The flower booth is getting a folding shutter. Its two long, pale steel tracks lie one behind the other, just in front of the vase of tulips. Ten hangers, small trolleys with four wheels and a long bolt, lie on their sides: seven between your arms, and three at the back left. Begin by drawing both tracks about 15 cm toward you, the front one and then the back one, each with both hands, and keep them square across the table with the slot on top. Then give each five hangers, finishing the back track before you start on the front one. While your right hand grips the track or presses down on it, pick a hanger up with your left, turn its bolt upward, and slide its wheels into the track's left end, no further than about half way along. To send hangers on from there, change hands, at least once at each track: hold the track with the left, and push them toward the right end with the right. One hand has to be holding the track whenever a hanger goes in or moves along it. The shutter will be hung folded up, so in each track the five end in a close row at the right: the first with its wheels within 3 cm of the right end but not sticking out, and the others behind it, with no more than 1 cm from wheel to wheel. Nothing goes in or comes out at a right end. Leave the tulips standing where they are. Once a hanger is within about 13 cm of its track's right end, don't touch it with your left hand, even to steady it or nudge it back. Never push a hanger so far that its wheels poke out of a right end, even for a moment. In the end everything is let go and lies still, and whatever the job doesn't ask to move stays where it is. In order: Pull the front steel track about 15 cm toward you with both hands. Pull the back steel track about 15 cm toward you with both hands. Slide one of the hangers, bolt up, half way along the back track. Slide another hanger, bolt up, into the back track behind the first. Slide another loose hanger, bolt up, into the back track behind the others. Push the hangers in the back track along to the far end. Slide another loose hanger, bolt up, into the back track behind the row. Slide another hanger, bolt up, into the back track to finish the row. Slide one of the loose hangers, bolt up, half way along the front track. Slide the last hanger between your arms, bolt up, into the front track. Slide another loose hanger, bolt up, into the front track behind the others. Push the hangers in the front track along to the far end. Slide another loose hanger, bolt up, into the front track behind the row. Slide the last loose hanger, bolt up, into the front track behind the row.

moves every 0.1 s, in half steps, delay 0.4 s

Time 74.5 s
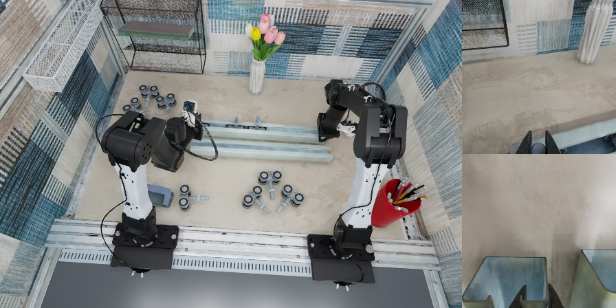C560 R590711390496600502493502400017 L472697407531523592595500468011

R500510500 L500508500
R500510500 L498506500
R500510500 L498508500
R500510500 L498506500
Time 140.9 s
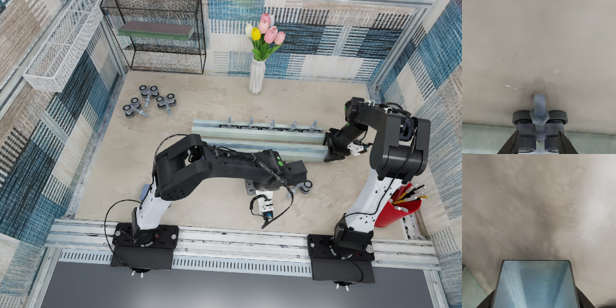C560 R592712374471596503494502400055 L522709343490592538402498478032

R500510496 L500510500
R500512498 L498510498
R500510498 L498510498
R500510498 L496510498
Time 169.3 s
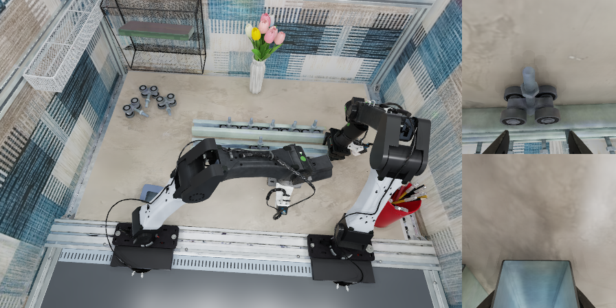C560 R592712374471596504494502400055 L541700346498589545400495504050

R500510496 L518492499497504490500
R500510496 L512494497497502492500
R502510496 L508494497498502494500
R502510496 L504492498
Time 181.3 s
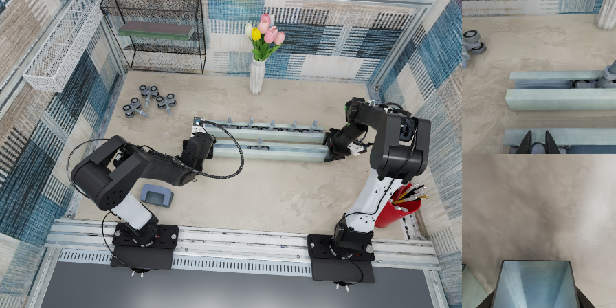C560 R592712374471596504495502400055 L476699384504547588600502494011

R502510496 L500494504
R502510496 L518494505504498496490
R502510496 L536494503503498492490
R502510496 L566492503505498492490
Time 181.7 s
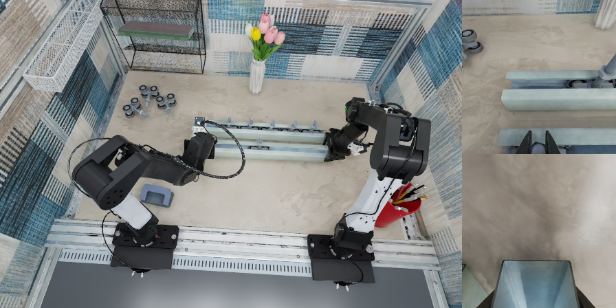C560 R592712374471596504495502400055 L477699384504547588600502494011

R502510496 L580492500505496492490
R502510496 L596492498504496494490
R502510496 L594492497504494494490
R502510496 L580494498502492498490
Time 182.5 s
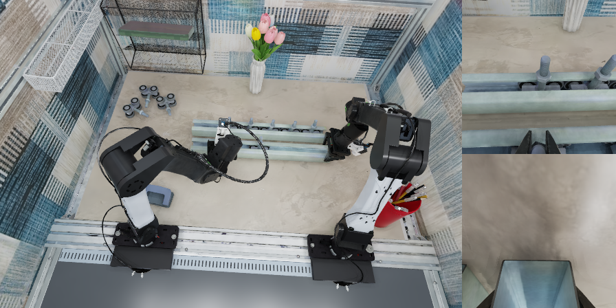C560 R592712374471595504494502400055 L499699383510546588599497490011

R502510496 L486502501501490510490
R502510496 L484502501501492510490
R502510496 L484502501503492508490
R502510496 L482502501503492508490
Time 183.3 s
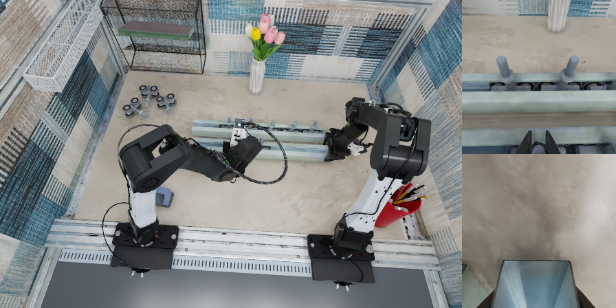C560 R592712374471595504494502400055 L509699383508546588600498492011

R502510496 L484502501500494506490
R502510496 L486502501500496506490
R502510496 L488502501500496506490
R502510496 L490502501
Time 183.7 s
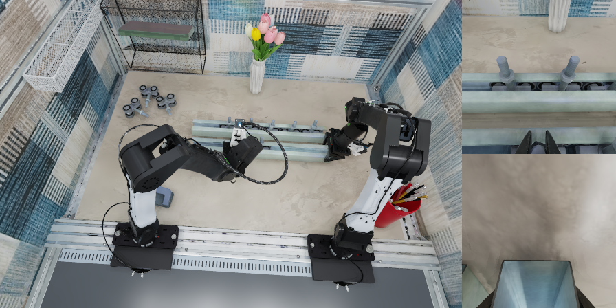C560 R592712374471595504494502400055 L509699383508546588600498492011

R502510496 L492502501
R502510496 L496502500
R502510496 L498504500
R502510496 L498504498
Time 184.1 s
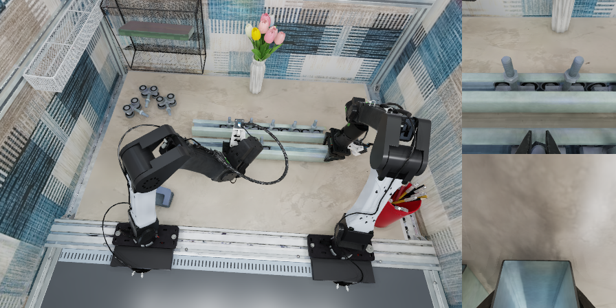C560 R592712374471595504494502400055 L508699383505546589600499494011

R502510496 L500502498
R502510496
R502510496 L500502498500502500514
R502510496 L500502498500502500510
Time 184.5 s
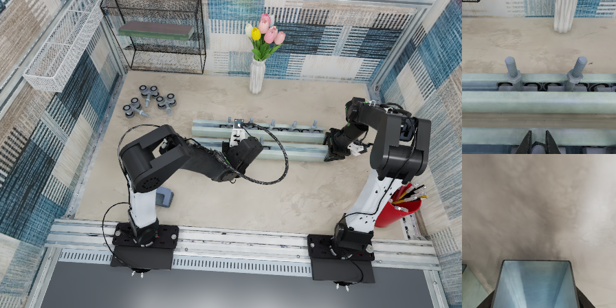C560 R592712374471595504494502400055 L508699383504545589600500495011

R502510496 L499490492500502500524
R502510496 L496494478492506505515
R502510496 L491482465487508509509
R502510496 L490470453481508512500
R502510496 L471484464469508518500
R502510496 L448510480460506523500
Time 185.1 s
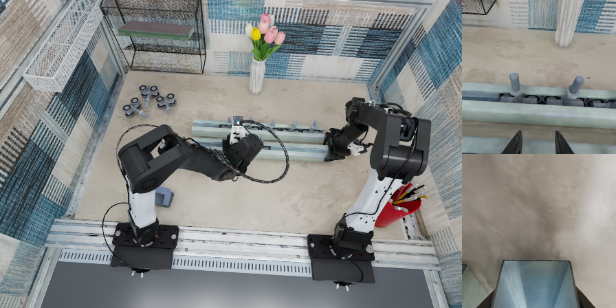C560 R592712374471595504494502400055 L508693385503539592600495499031

R502510496 L416556507444504530507
R502510496 L394592524430502534507
R502510496 L384604533422500530511
R502510496 L388604527418502523508
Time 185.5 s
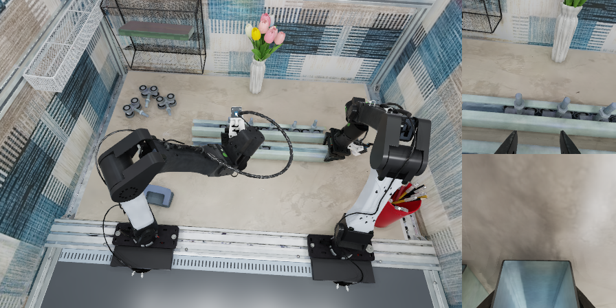C560 R592712374471595504494502400055 L508680383504537593600491499036

R502510496 L395604522415502515505
R502510496 L399612518412502509500
R502510496 L401622512408502503500
R502510496 L402620506407500495500
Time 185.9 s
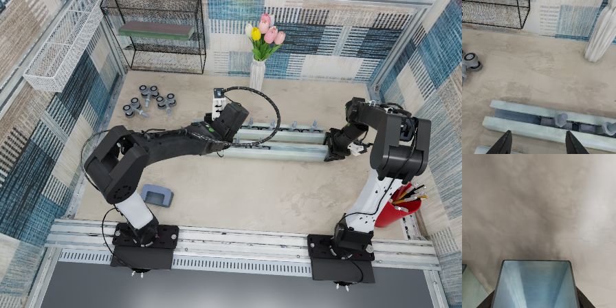C560 R592712374471595504494502400055 L489678394491553584599499511047

R502510496 L406614503409496485500
R502510496 L410608499412494477500
R502510496 L417606492415492469500
R502510496 L425606486417490464500
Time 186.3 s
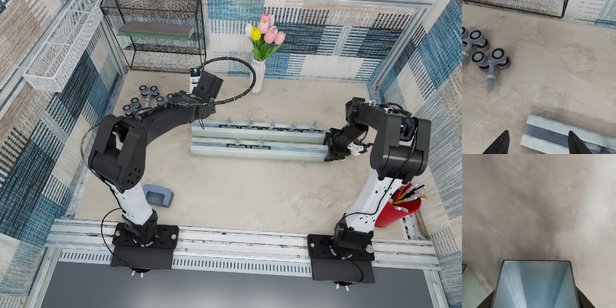C560 R592712374471595504494502400055 L469680408482571568597504522050

R502510496 L448606472425492466500
R502510496 L471606458431494469500
R502510496 L499602436442502474500
R502510496 L519592432450506480500
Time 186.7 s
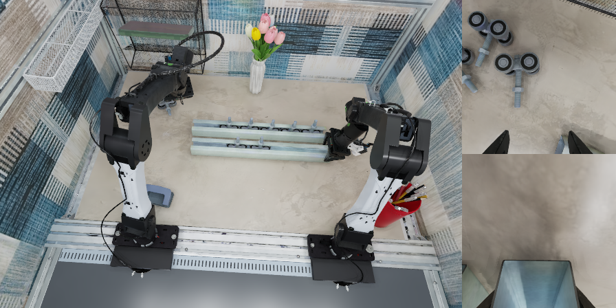C560 R592712374471595504494502400055 L449685422481586547594503534050

R502510496 L529578434458508481500
R502510496 L529572440463506483500
R502510496 L528570442465506483500
R502510496 L528570442465506485500
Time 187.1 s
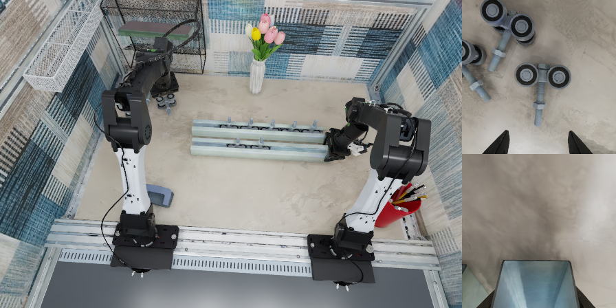C560 R592712374471595504494502400055 L438691426484593533591501541050

R502510496 L528570442465506485500
R502510496 L528570442465506485500
R502510496 L524566446467506485500
R502510496 L520548454473504488500
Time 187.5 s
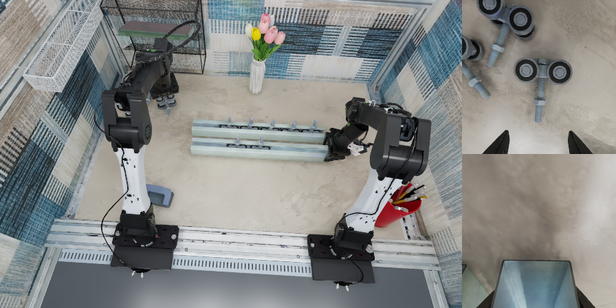C560 R592712374471595504494502400055 L438691425485594531591501541050

R502510496 L516524469483504491500
R502510496 L509504485492502495500
R502510496 L504496494
R502510496 L502494500
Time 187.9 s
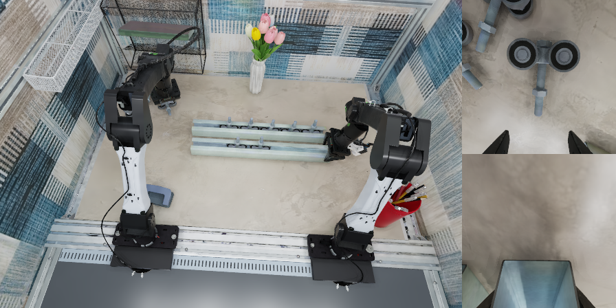C560 R592712374471595504494502400055 L440698421489597522592502539050

R502510496 L500494504
R502510496 L498494506
R502510496 L499492508
R502510496 L499494508
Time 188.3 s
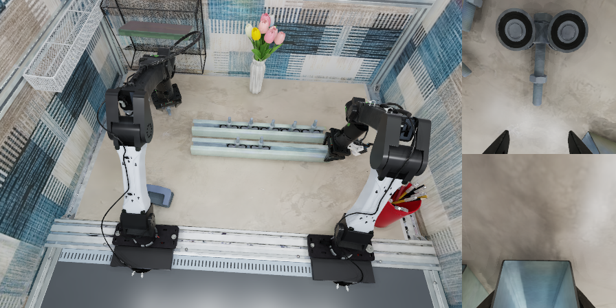C560 R592712374471595504494502400055 L442700418493598516592501538050

R502510496 L499494508
R502510496 L498496504
R502510496
R502510496
R502510496 L497514508502504502493
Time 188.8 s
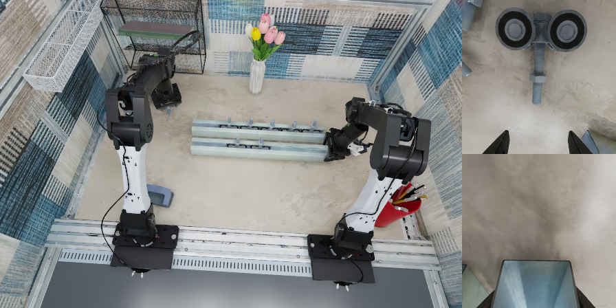C560 R592712374471595504494502400055 L442700418493598516592500538050

R502510496 L495528516504508502493
R502510496 L491548519504510502486
R502510496 L487568519502510500489
R502510496 L487580515500508500491
R502510496 L487580515
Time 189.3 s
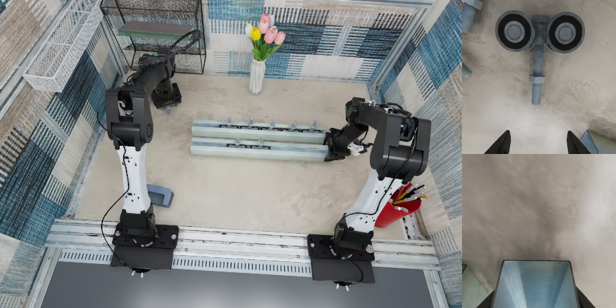C560 R592712374471595504494502400055 L442700419493598517593500537046

R502510496 L489564511
R502510496 L492548505500500498500
R502510496 L494528502
R502510496 L496518502
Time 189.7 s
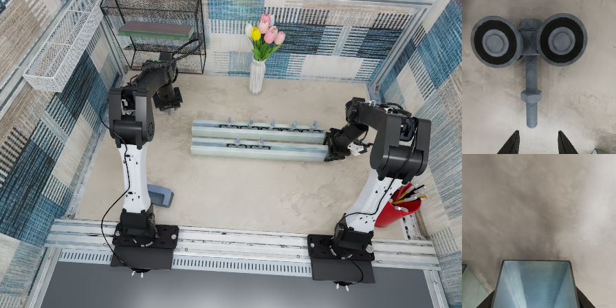C560 R592712374471595504494502400055 L442708421493598517595501532032

R502510496 L496514498
R502510496 L496514498
R502510496 L496514498
R502510496 L496514498
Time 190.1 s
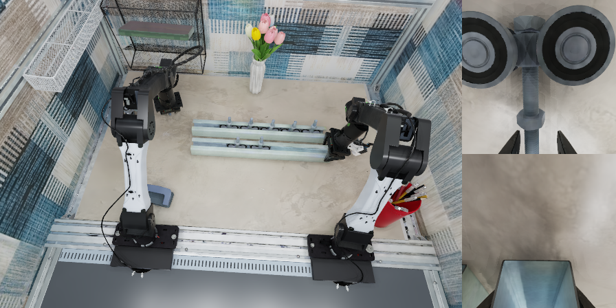C560 R592712374471595504494502400055 L441714422493598517595501531031

R502510496 L496514496
R502510496 L496512494
R502510496 L498508496
R502510496
R502510496
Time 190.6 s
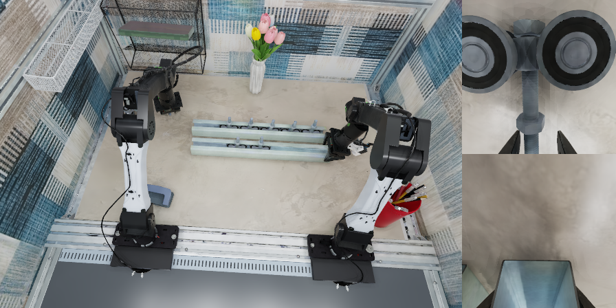C560 R592712374471595504494502400055 L441714422493598518595501532031

R502510496
R502510496
R502510496 L500498500500500500470
R502510496 L500498500500500500470
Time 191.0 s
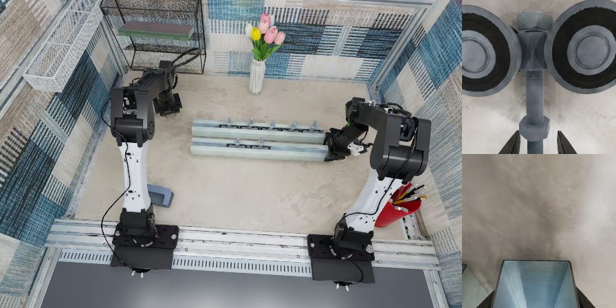C560 R592712374471595504494502400055 L440716421494598517595500532031

R502510496 L502498500500500500489
R502510496 L502498500500500500490
R502510496 L502498500500500500490
R502510496 L502498500500500500490
R502510496 L504476496500502500490
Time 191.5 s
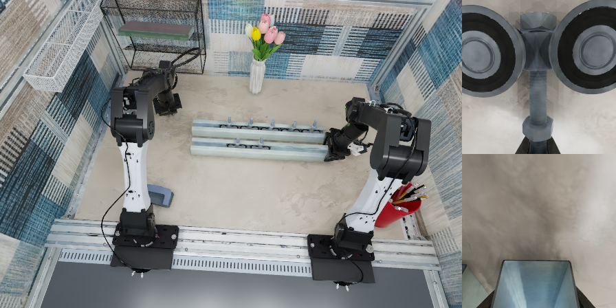C560 R592712374471595504494502400055 L440716421494598517595501532011

R502510496 L503454490500504500490
R502510496 L496428480496530500490
R502510496 L490402473494554502490
R502510496 L473390466494592500490
R502510496 L459384467498618500490
R502510496 L448392476508632495490
R502510496 L445402484515640493490
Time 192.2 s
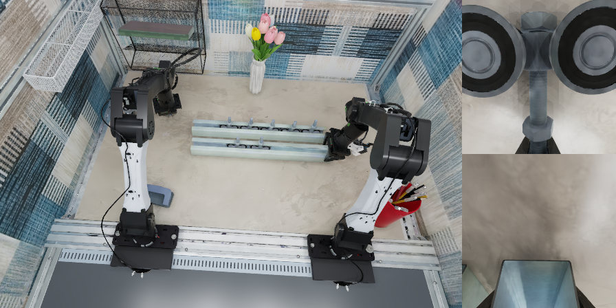C560 R592712374471595504494502400055 L440715420495599514597502526011

R502510496 L447428488523642488490
R502510496 L455450489527644486490
R502510496 L463474491529628486490
R502510496 L471492492531610486490
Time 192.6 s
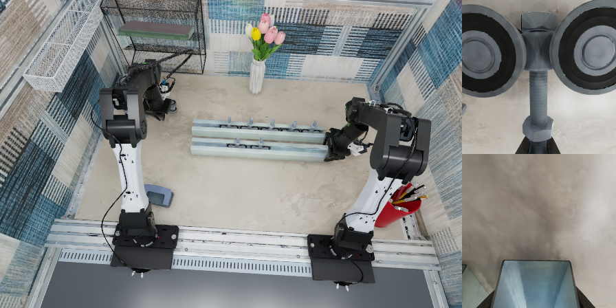C560 R592712374471595504494502400055 L432710411502600502597499476011

R502510496 L488500505529576486490
R502510496 L499500518527546488490
R502510496 L511504515519526490490
R502510496 L513510509513512493490
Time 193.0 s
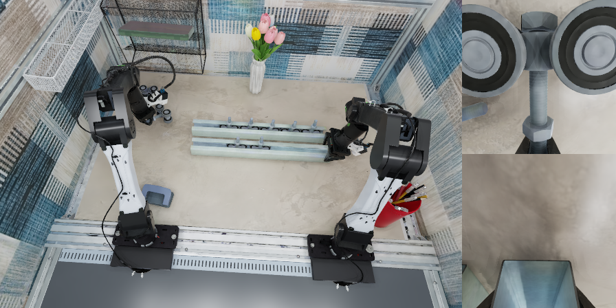C560 R592712374471595504494502400055 L420712406510600500565494424011

R502510496 L516508503508506493490
R502510496 L516504499504504494490
R502510496 L516504497
R502510496 L516504497
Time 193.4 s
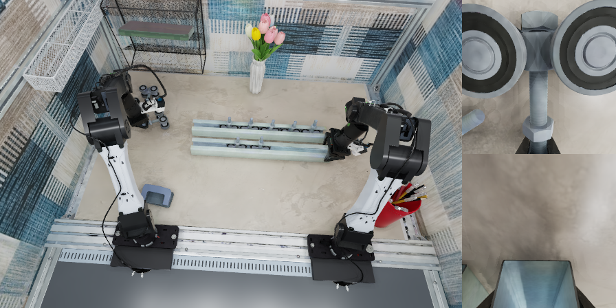C560 R592712374471595504494502400055 L416715406514599505547498412011

R502510496 L516504497
R502510496 L516504497
R502510496 L516504497
R502510496 L516504495
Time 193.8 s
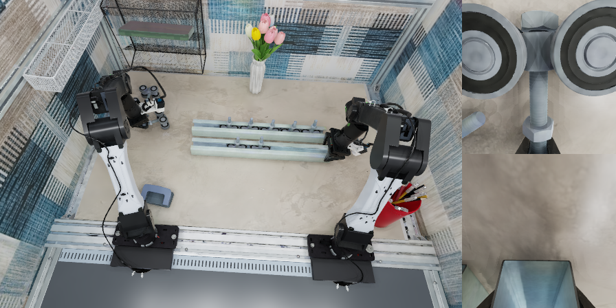C560 R592712374471595504494502400055 L416716407516598508545500411011

R502510496 L516504495
R502510496 L516504497
R502510496 L516502495500504496514
R502510496 L516502495500504496510
R502510496 L514488495500504496524
R502510496 L508466497500502498515
R502510496 L500436496500490496509
R502510496 L494406496500480494500
R502510496 L494396498495444490500
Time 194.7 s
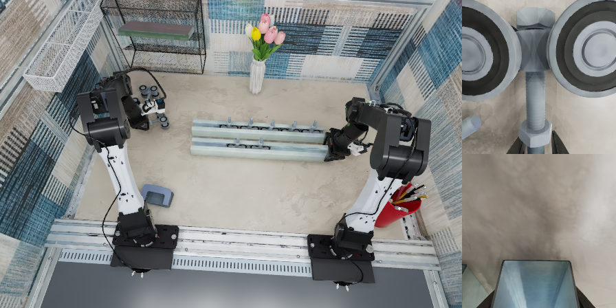C560 R592712374471595504494502400055 L417717406516598508545500410024

R502510496 L500394500491410487500
R502510496 L504410496484376481506
R502510496 L506426496480356475506
R502510496 L506436498480348473511
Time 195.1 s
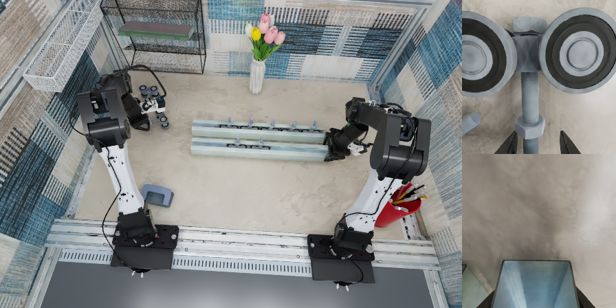C560 R592712374471595504494502400055 L418713406517598506547497412036

R502510496 L504438502480344471509
R502510496 L504440504480344471506
R502510496 L504446502478342470500
R502510496 L504452502475344468500
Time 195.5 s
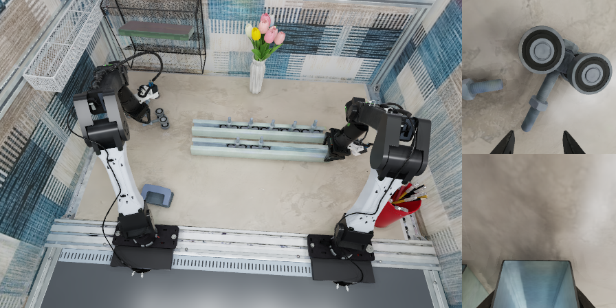C560 R592712374471595504494502400055 L419705406519598508585487448043

R502510496 L502458504475344466500
R502510496 L503460508475344464500
R502510496 L501462508475344464500
R502510496 L499462512475346464500
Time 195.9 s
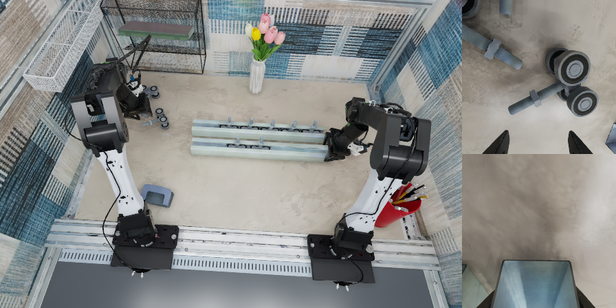C560 R592712374471595504494502400055 L421700407524596512595475519050

R502510496 L499464512475346462500
R502510496 L497468512475350462500
R502510496 L497472510473356460500
R502510496 L493480513479382468500
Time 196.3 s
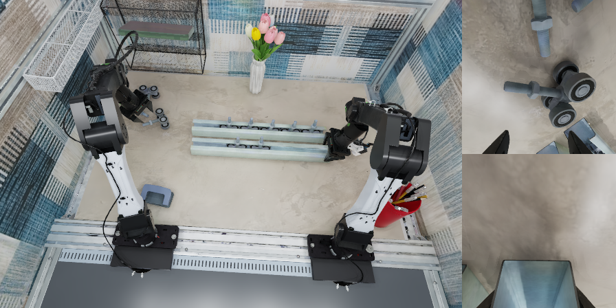C560 R592712374471595504494502400055 L423699407528595515553471580050

R502510496 L493488513486408475500
R502510496 L490490507495442486500
R502510496 L490488501500468494500
R502510496 L490478503504482498500
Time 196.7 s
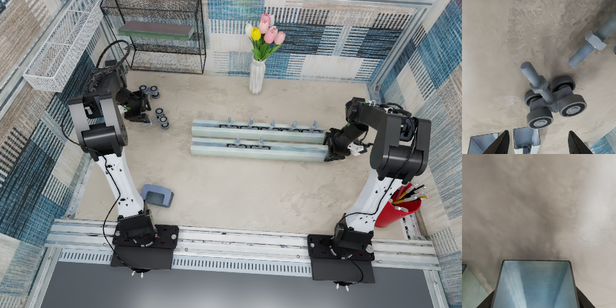C560 R592712374471595504494502400055 L424699408532593521487482598050

R502510496 L490472505506488500500
R502510496 L488468505506490502500
R502510496 L490470503506492502500
R502510496 L490470501504492502500
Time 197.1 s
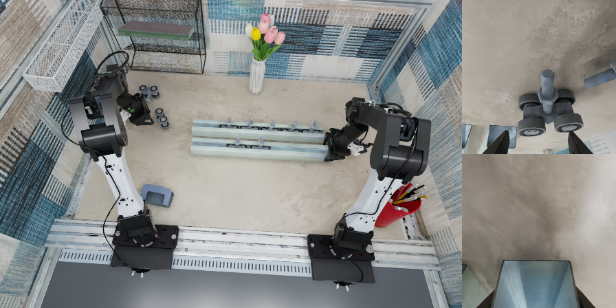C560 R592712374471595504494502400055 L424703408532592523460491591050

R502510496 L490470501504494502500
R502510496 L490474501504494502500
R502510496 L492484499
R502510496 L496494498
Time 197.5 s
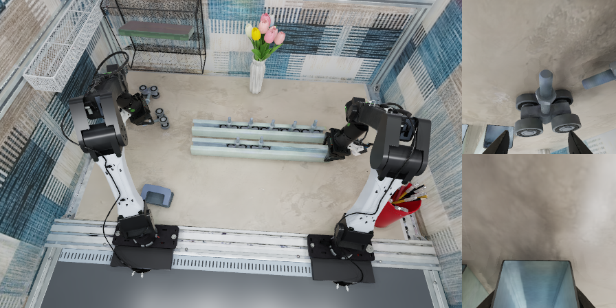C560 R592712374471595504494502400055 L424703409532591524459491591050

R502510496
R502510496
R502510496
R502510496
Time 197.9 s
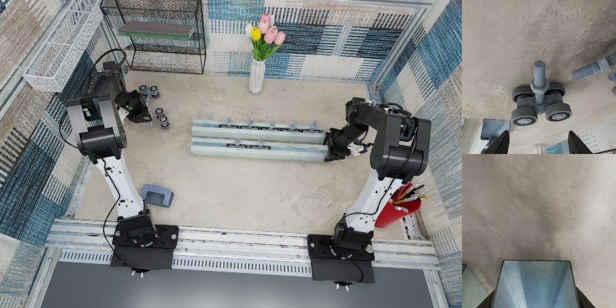C560 R592712374471595504494502400055 L423699409531591528456488589050

R502510496
R502510496
R502510496
R502510496 L490514503502502502493
